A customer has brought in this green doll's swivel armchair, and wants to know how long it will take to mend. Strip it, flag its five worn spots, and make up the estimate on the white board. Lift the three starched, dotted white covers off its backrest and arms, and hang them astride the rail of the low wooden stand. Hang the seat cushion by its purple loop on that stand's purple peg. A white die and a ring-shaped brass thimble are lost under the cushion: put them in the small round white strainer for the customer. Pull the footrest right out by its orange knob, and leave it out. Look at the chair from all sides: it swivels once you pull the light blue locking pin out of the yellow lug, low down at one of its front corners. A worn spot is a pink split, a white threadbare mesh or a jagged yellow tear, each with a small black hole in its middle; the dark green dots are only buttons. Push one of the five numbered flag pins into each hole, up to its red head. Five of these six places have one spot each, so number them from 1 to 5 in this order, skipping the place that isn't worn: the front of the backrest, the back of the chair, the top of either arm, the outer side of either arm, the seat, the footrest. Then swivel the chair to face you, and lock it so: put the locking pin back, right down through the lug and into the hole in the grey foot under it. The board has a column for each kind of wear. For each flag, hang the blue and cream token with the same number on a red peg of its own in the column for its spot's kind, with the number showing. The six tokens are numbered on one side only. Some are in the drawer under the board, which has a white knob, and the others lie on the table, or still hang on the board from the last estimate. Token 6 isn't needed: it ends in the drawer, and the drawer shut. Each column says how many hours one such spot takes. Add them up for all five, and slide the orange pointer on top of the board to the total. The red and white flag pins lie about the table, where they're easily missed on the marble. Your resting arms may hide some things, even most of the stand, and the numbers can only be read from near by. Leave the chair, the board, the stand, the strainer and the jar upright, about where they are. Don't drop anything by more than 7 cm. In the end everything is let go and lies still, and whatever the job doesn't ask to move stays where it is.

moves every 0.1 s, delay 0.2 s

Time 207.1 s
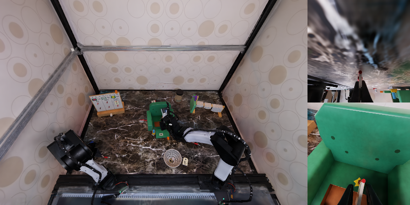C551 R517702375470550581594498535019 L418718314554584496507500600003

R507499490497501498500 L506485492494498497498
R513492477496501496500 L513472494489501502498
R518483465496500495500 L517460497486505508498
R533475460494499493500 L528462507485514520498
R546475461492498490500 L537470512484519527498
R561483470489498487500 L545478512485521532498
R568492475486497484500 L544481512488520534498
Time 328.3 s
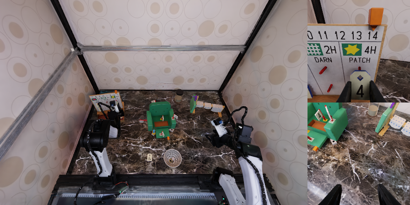C551 R585682336465567566588499547055 L431690398482508598598498518029

L499503502
L499504503
L499505502
L499506502
L499507502
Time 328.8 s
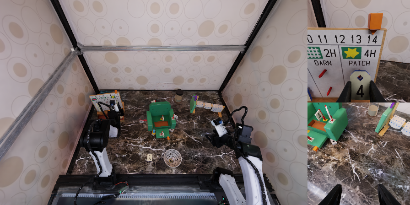C551 R585682336465567566588499547055 L431689399482507598598498518029

L499508503
L499508503
L498509503
L498511502
L498511502
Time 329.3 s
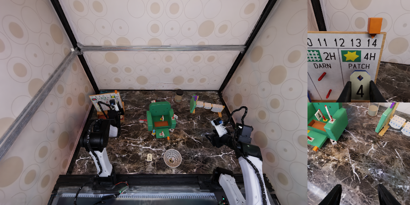C551 R585682336465567566588499547055 L431688400482506598598498518029

L499511503
L499511503
L499510503
L499511502
L499511501
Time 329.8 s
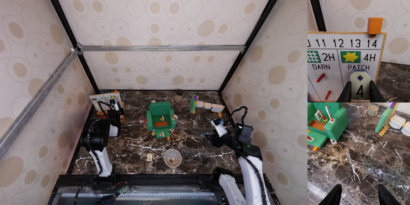C551 R585682336465567566588499547055 L431688400482506598598498518029

L499510501
L498510501
L499508500
L500507500
L500507500
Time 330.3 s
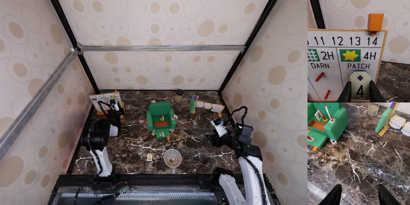C551 R585682336465567566588499547055 L431689401482506598598498518029

L500507500
L500507500
L500507500
L500507500
L500506500
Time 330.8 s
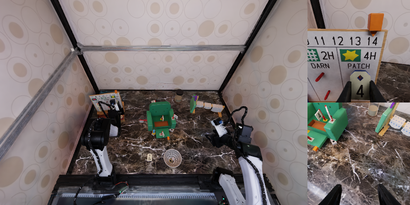C551 R585682336465567566588499547055 L431689401482506598598498518029

L500505500
L500505499
L500505499
L500504499
L500503499
hold
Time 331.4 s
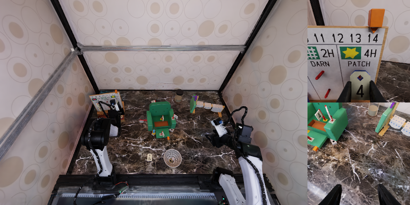C551 R585682336465567566588499547055 L431690401482507598598498518029

L500497500
L501497500
L501497500
L501497500
L501497500
L501497500
L501497501502500501490
L500496503
L500496503
L499497503
L499497505
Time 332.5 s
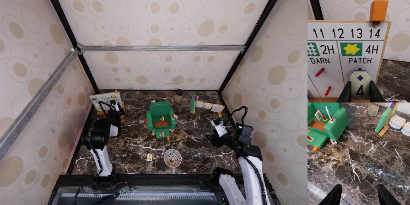C551 R585682336465567566588499547055 L431692401482508598598498518029

L499498506
L499499507
L499499507
L499499505
L500499503
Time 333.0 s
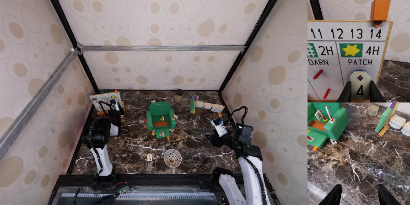C551 R585682336465567566588499547055 L431692402481508598598498519029

L500498502
L500498501
L500498501
L500498501
L500498501
L500498501
L500498501
hold
hold
hold
hold
L501498501
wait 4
L500499500501500499514
L499498500501500499509
L500498500501500499508
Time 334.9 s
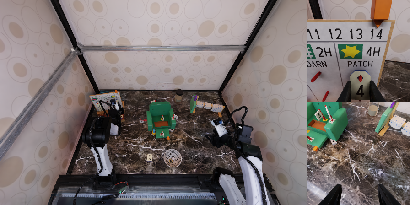C551 R585682336465567566588499547055 L431692403482508598598499518029

L499497500
L499498500
L498498500
L499498500
L499498500
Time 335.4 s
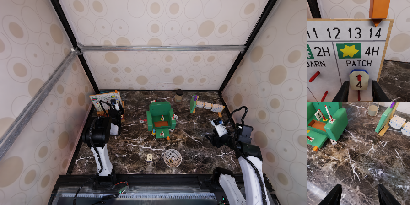C551 R585682336465567566588499547055 L431692403483508598598499518038

L499498500
L499498500
L499498500
L499498500
hold
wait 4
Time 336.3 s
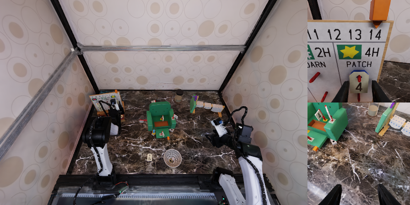C551 R585682336465567566588499547055 L431692403483507598598498518038

hold
L500502493498499501504
L500504487496498502500
L503511472488499507500
L504514458481499512500
L505514463475501518500
L504517474471503522500
L502525482466504525500
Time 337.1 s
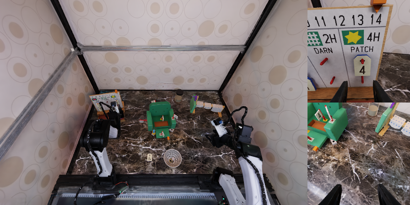C551 R585682336465567566588499547055 L431693394480517597598507519041

L500531484462505526500
L501526484462507526500
L500522482463509526500
L500522479461511527500
L499522477460513527500
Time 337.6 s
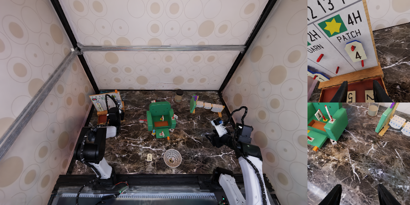C551 R585682336465567566588499547055 L432698392477545587593537505041

L500520476458516527500
L499519474457518527500
L499521473456520526500
L499526471454521526500
L499530469451523524500
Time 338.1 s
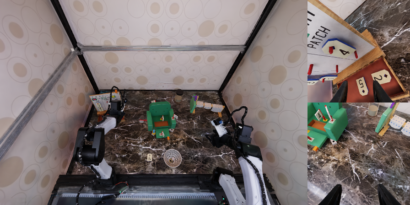C551 R585682336465567566588499547055 L432698391473568568576559471041

L499528468451524523500
L498523468452525521500
L498521467452526519500
L499519469453526517500
L499517470455525515500
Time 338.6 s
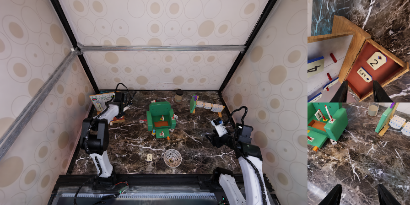C551 R585682336465567566588499547055 L432703389467587538548550428041

L499514472461522512500
L499511474466519510500
L499508475472515507500
L499507478476512506500
L499506478479510505500
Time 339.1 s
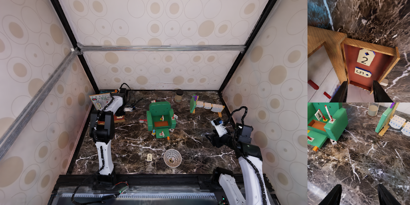C551 R585682336465567566588499547055 L432707390462591515523525406041

L499506479480509504500
L500505481482508503500
L500505482484507503500
L500504483486505503500
L501504484488504502500
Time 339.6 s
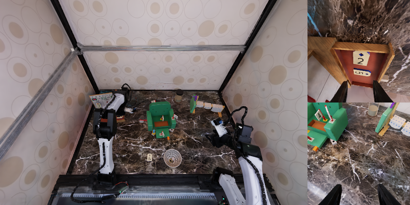C551 R585682336465567566588499547055 L432708390460591507515514402041

L501503484490503502500
L500502484490503502500
L500502483491503502500
L500502483491503502500
L500502483491502501500
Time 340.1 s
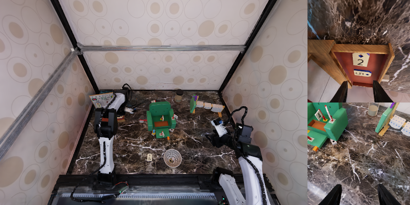C551 R585682336465567566588499547055 L432709390460591506513512402041

L500503483491502501500
L500502484491502501500
L500502487493501501500
L499502491495501501500
L499502495
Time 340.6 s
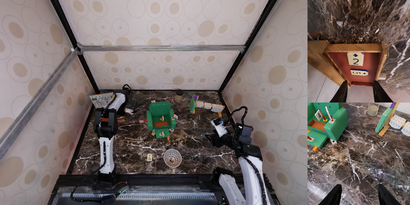C551 R585682336465567566588499547055 L432709387459591502511507401041

L499502498
L499502499
hold
hold
hold
